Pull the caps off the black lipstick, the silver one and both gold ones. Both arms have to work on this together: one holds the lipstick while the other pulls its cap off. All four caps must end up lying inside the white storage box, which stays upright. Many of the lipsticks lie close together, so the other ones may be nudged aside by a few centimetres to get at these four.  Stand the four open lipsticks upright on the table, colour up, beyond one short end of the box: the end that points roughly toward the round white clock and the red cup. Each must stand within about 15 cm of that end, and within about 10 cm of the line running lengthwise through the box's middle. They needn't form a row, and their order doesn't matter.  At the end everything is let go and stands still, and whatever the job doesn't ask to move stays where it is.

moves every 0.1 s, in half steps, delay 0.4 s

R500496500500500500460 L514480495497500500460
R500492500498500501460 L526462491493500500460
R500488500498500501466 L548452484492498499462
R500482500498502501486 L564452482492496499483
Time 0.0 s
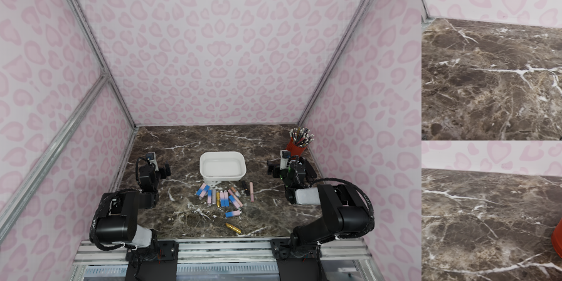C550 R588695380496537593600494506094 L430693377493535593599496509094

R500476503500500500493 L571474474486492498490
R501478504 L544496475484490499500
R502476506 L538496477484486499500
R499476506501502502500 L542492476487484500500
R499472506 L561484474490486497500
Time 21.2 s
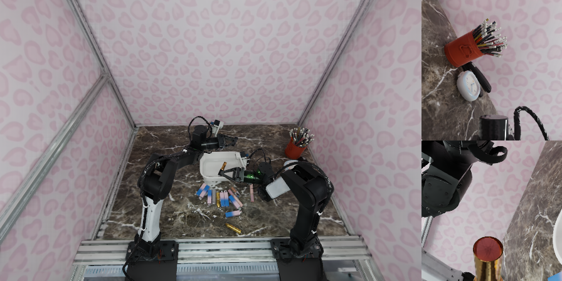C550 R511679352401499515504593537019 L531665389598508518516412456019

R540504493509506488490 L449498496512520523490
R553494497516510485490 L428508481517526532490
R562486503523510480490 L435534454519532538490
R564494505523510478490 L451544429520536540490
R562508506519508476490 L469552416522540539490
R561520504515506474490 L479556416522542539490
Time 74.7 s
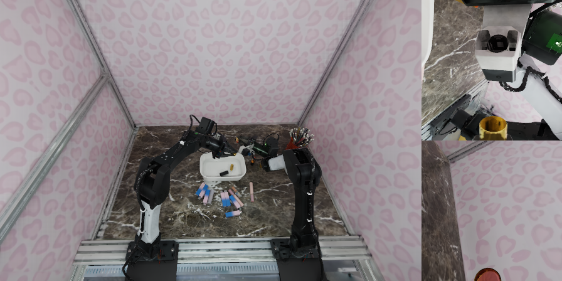C550 R536684409417498555525410535016 L529665370589544490545415528016

R522428469487514512490 L448524511536492528490
R519452468486512511490 L458526507529494526490
R520450467484514512490 L468536517533492527490
R521448464482516513490 L474538525540492530490
R517458467483512510490 L480530520536494525490
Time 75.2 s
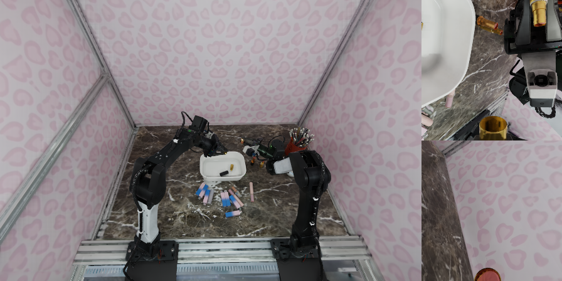C550 R542680404421500562532414541016 L518670374583556500555419522016

R521452462484514512490 L485532524538494527490
R523456458482514513490 L493534528542496529490
R519470458481512512490 L495524526536496525490
R522474456482512513490 L496532528537496529490
R527482452481514514490 L497540535538494531490
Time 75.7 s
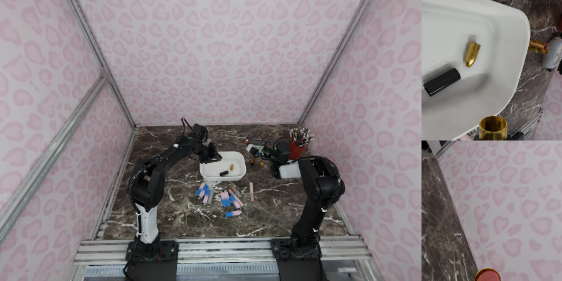C550 R546672398427502568541421546016 L512684375571570509568429517016

R523492455482512513490 L494538529533494527490
R523498455482512513490 L496554528531496532490
R526508458482512516490 L497566532534496535490
R522510463484510512490 L497556532527496530490
R523518465485510514490 L499562528524496525490
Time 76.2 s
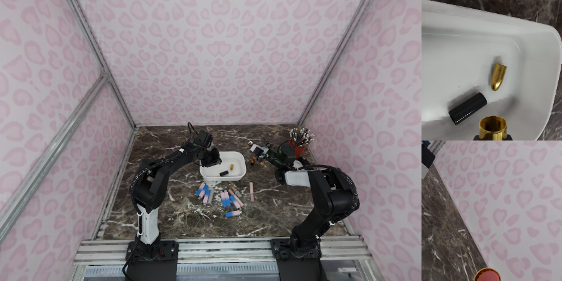C550 R549669390432506573549430551016 L512694376559578521579439507016

R525520466485512516490 L498562534523496520490
R520514473490510513490 L498542531521496514490
R518512477491510514490 L495522526516496511490
R517510480492512516490 L498496521514498505490
R520528477489514518490 L500484520512500503490
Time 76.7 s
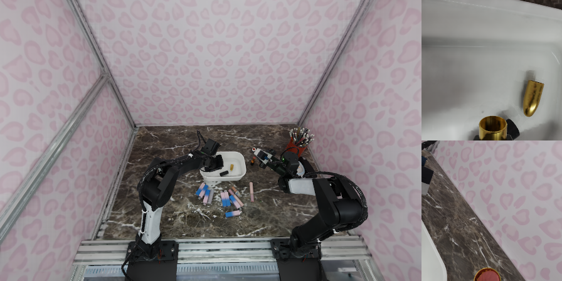C550 R553675383437511577558441557016 L514707377546584530587452501016

R522542479484514519490 L499486516510500503490
R521548484483514520490 L498488514510500503490
R520546487483514520490 L500488513510500503490
R517542490484514522490 L502486509507500502518
R516540491486512521490 L502486506504500499518
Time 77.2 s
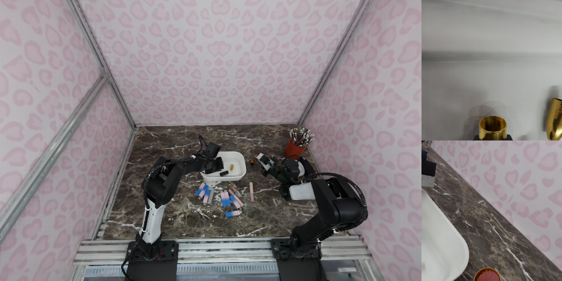C550 R557684378442517579566454559016 L513713379542584533589455501016

R512542493486512521490 L498460497502500499522
R512542496486512521490 L493434490502500499506
R509528498488512521490 L485410474501502502500
R507516500492510519490 L484394462504504505500
R506504501493508518490 L481394452503504508500
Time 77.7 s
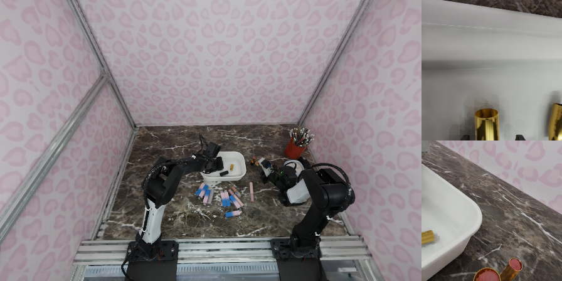C550 R561699376447526580576472559016 L513712380540584536590457500034

R503496500497506512490 L483428458500504507500
R500498500496504511490 L476446448498504511500
R500500500494504512490 L470456437497504512500
R500506500490506513490 L465452421498504514500
R500502503493504510490 L471462432497504512500
